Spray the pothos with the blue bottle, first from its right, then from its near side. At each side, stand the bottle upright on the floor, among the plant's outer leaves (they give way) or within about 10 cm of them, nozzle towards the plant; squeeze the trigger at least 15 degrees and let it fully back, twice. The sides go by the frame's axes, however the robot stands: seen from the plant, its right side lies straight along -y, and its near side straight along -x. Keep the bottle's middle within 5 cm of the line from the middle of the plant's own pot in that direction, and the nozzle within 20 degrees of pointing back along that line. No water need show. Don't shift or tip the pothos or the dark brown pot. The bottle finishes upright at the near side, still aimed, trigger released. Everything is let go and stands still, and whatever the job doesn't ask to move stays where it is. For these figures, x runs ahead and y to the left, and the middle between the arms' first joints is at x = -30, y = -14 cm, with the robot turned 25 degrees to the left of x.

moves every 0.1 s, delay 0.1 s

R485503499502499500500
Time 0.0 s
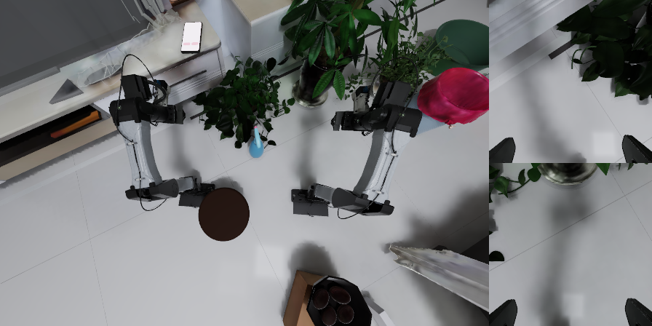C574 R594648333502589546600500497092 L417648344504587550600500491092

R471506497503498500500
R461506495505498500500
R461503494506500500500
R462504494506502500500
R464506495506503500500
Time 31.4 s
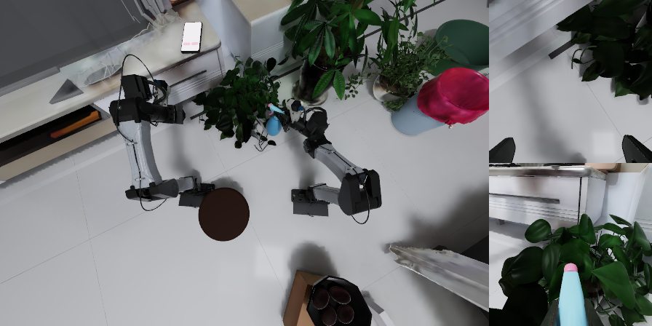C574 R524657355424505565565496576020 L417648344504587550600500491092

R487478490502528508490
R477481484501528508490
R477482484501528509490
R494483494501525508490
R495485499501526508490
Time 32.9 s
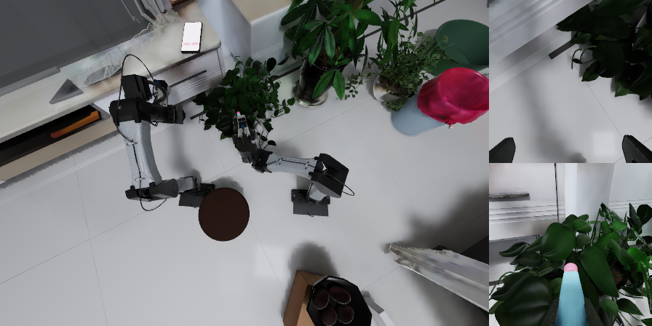C574 R486663347485511598599498515020 L417648344504587550600500491092

R485480500503522509490
R487482498504522510490
R487484500504525508490
R485484501506525509490
R488485497508522512490
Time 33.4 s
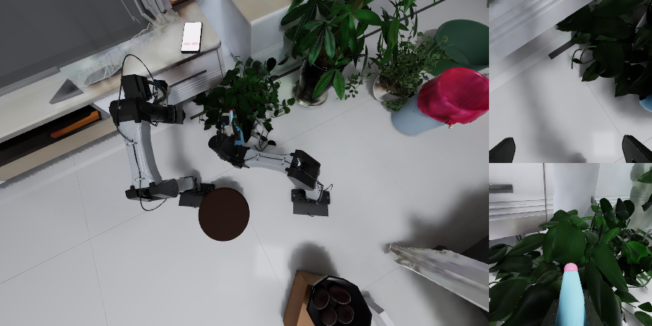C574 R475666350511514598599492490020 L417648344504587550600500491092

R494483494510519512490
R497479494512517514490
R499477494513514514490
R500477492513511512490
R501481492512509511490
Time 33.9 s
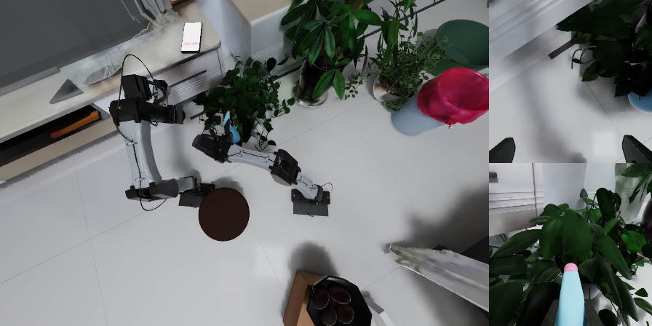C574 R471669352525513596597493476020 L417648344504587550600500491092

R502484491511507509490
R502488490510506507490
R501490491509505506490
R500490491508504504490
R499488491507503503490
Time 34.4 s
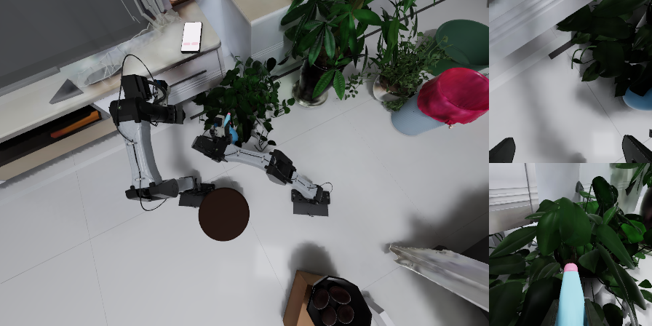C574 R471672352527513595596496473020 L417648344504587550600500491092

R498491492506502502490
R497491492506502502490
R497493492505501501490
R496496492504501501490
R496499492504500500490
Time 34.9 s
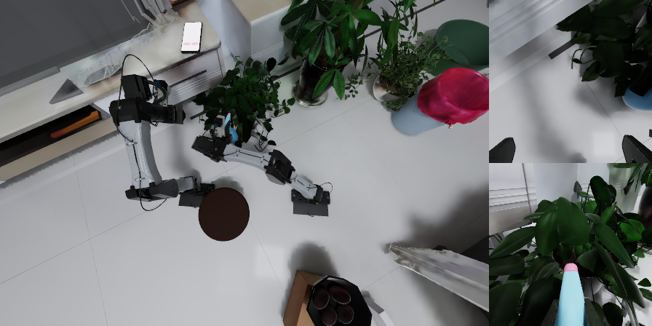C574 R472672351528513595596497472020 L417648344504587550600500491092

R495501493503500500490
R496502492503500498490
R498501492502500497490
R498501492502500497490
R498501492502500497490
R498501492502500497490
R498501492502500497490
R498501492502500497490
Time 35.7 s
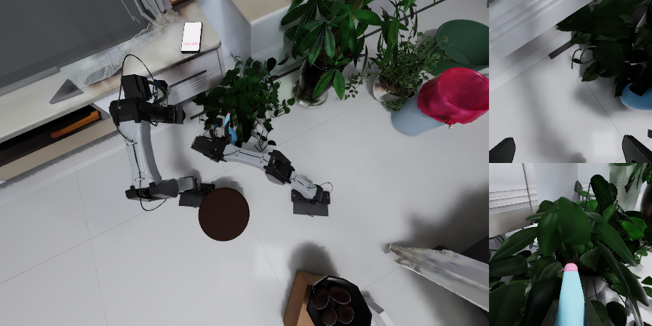C574 R471673351527513595596499473020 L417648344504587550600500491092

R498501494502500497490
R500501496502500498490
hold
hold
R502501504497499499490
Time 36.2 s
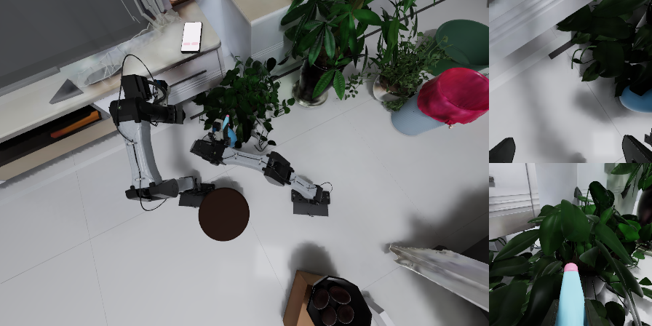C574 R470672349528508596596499472020 L417648344504587550600500491092

R502502504497499499490
R502502504497499500490
R501502503497499500490
R500502502497499500490
R499501501
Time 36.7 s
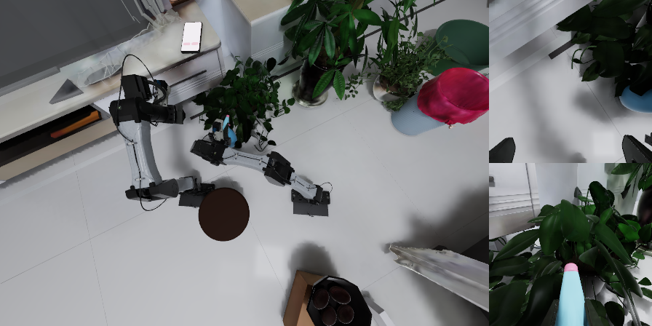C574 R470672349528508596596498472020 L417648344504587550600500491092

R498500502
R498500501
R498500501
hold
hold
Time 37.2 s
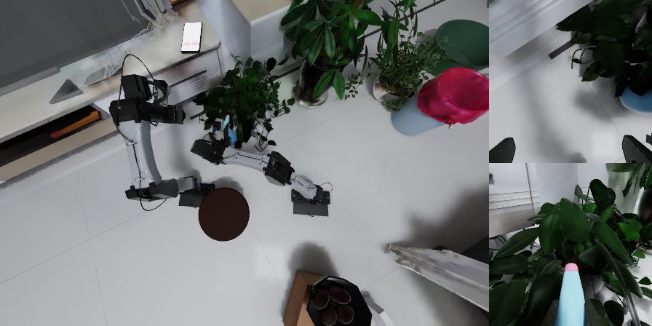C574 R470673349527510596596498473020 L417648344504587550600500491092

hold
hold
hold
hold
hold
R500500500501501499540
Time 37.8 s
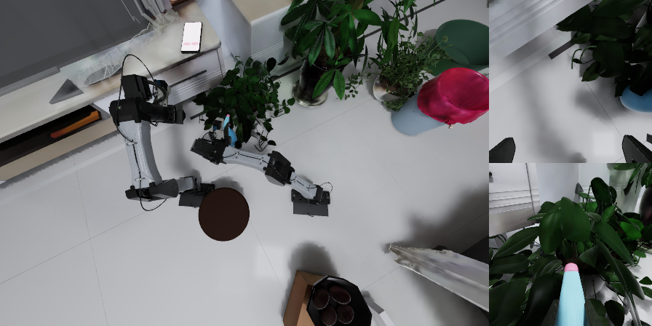C574 R470673349527511596596498473020 L417648344504587550600500491092

R500499500501500499540
R499499498502498500535
R502498496502496499508
R507495490499493493508
R508483486498491493505
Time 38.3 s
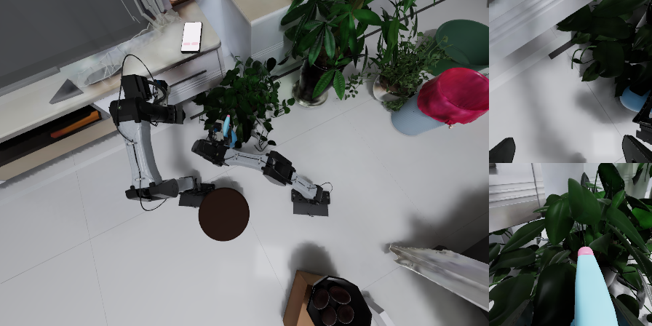C574 R468679350522512597597502478067 L417648344504587550600500491092

R506476481498485495518
R503478476498479496516
R504484473497475493512
R503488473497473492505
R504491475497472494500
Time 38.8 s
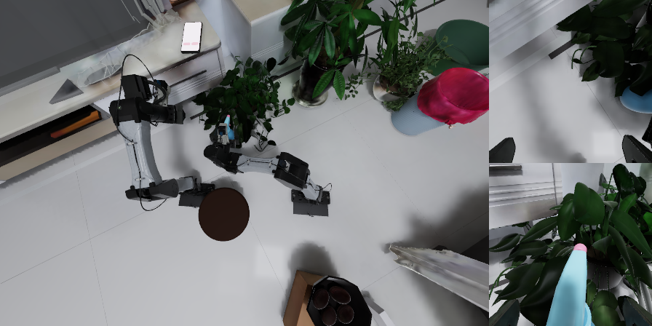C574 R470676344498514599600501501089 L417648344504587550600500491092

R505491475497471496500
R507491478497471498500
R508490480497470499500
R509492486498470500500
R511493491498471501500
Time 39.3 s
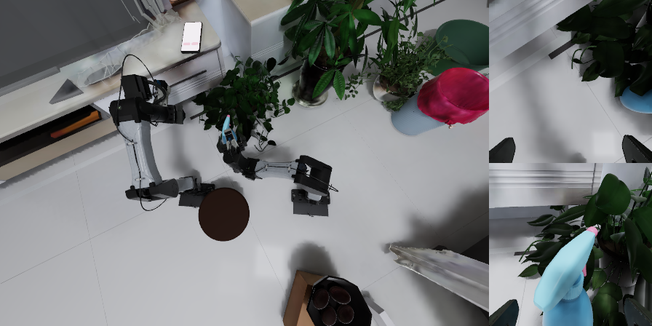C574 R474676336464520591593497538089 L417648344504587550600500491092

R512496496498471500500
R511498496497470500500
R509498497498469501500
R507498497498469501500
R504500498498468501500
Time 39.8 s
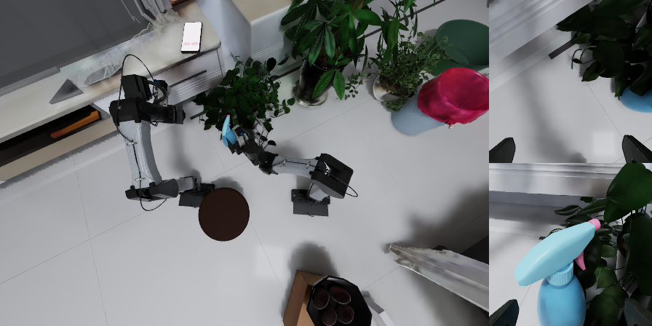C574 R480679339437526573576498565089 L417648344504587550600500491092

R502501498498467501500
R500501498499467501500
R498503497499466500500
R493505497499468500500
R489502498500471500500
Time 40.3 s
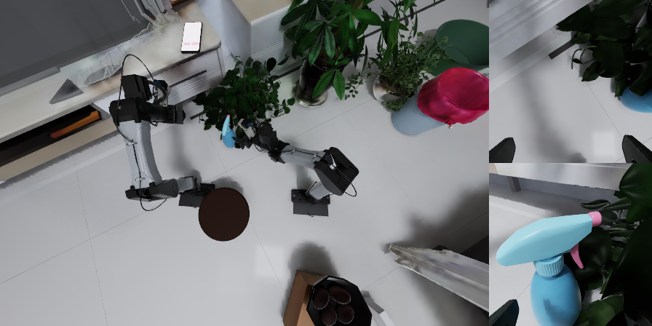C574 R482684344417531547549501587089 L417648344504587550600500491092

R488495497501475502500
R491490495502482503500
R492490496502486502500
R492492499501488501500
R491492503501489502500
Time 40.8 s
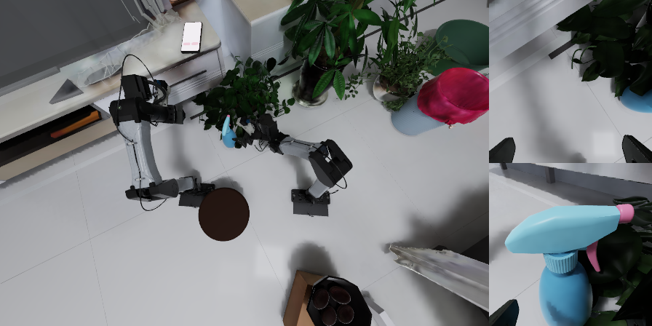C574 R479685344409532526528502596089 L417648344504587550600500491092

R492493504502489502500
R494493503501491502500
R497492501502494502500
R499491500502497502500
R499491501
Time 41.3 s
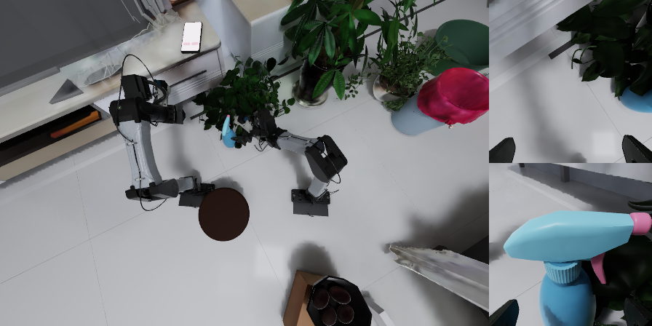C574 R476685345407532517518502598089 L417648344504587550600500491092

R500492502
R500492502
R500493502
R500494502
R500495502
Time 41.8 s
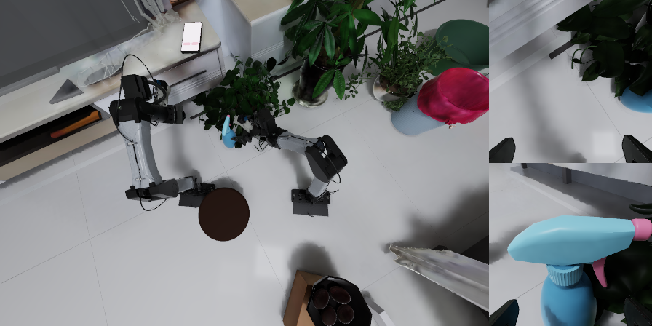C574 R476684345406531516518501598089 L417648344504587550600500491092

R501497501
R500497500
R500498500
R500498500
R500498500
R500498500
R500498500
R500498500
R500498500
R500498500
R500498500
R500498500
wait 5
R492498503500498500500
R484498506
R479502506
R479515504497498498500
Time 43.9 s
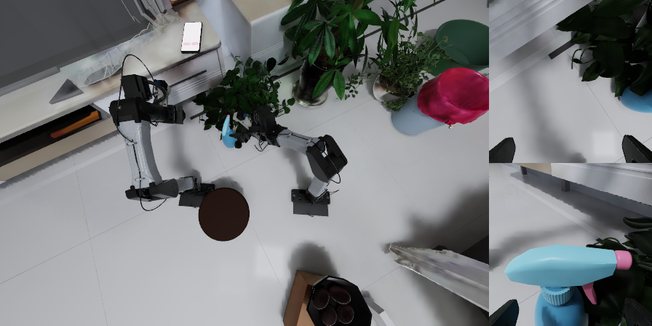C574 R473677349405526518518497598089 L417648344504587550600500491092

R484525499495498496500
R487524497495498496488
R488520497495499496488
R490518498496499497484
R491518497496499497490
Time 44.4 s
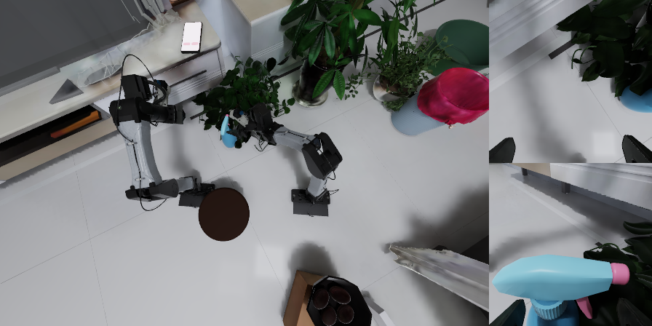C574 R470679350405527516516498599073 L417648344504587550600500491092

R493518497496499497484
R493518496496500497488
R493517493497499497480
R493517490497500497485
R495517493497500497487
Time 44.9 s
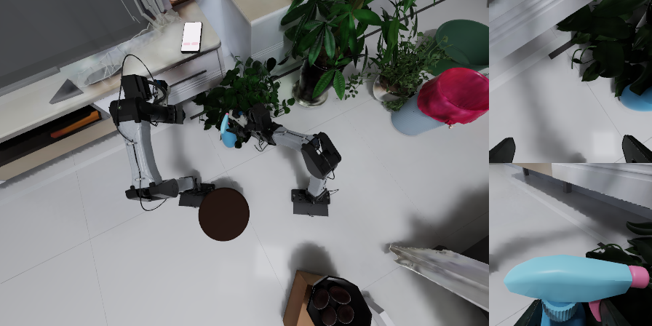C574 R469679349405528515515499599046 L417648344504587550600500491092

R497517496497501497490
R498516496497500497492
R499516497497501497493
R499516497498501497493
R499516497498501497493
R500516500498500497514
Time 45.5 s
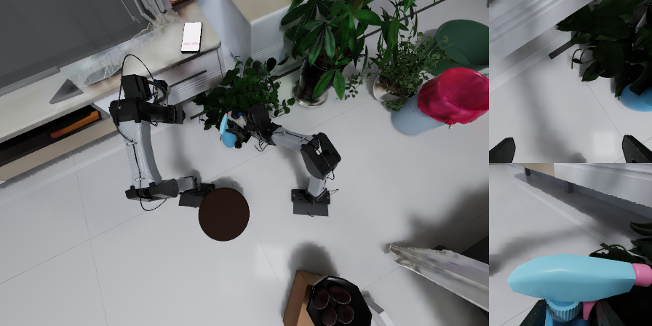C574 R468679348405528515515499599043 L417648344504587550600500491092

R501516503497500497509
R502514505498500497500
R502509505499500498520
R502507504499500499521
R502504505500501499510
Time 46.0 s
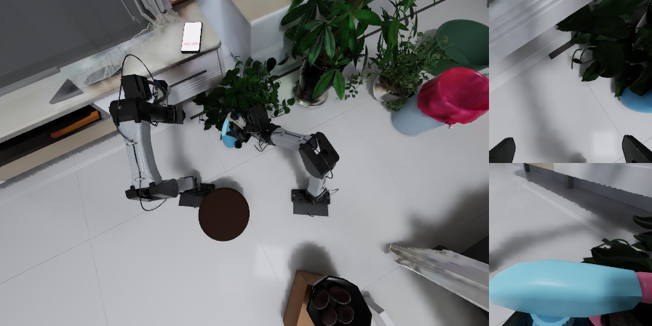C574 R468684348406530514515502599073 L417648344504587550600500491092

R502499504
R502498504
R502498504
R501498502501500500483
R500498500501500500483
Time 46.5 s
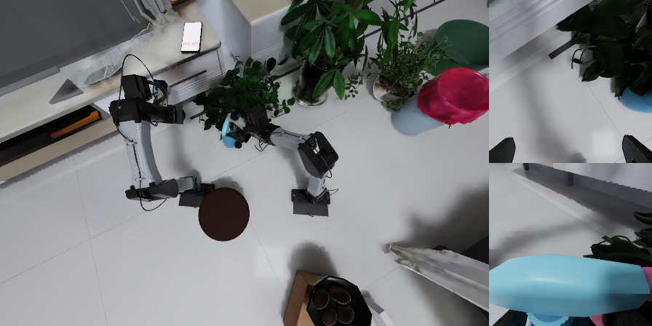C574 R468684348406531514516502599065 L417648344504587550600500491092

R499497497501499501478
R499497494501500501485
R500498495501500500492
R501498497500501500492
R501498497500501500492
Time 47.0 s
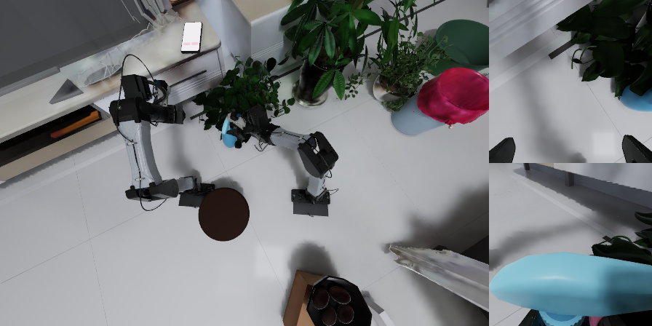C574 R468684348406531514515502599044 L417648344504587550600500491092

R501498497500501500493
R501498497500501500494
R501498497500501500494
R501498497500501500504
R501498498
R502499498
